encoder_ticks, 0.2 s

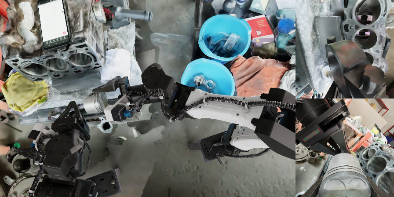R joints 46 87 40 37 -32 -43, 236 112 645, 20 97 -16, 80 -7 60, 63. L joints -27 28 25 -21 -16 -102, 245 188 638, 91 -15 -39, 40 2 92, 17. Camera 64 26 1247, 22 -7 -97, -31 -95 0
2570,3042,2503,2468,1683,1558,63,1736,2366,2335,1808,1863,885,17

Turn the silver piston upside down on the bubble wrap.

2568,3036,2503,2479,1680,1107,22,1741,2375,2336,1852,1873,888,3
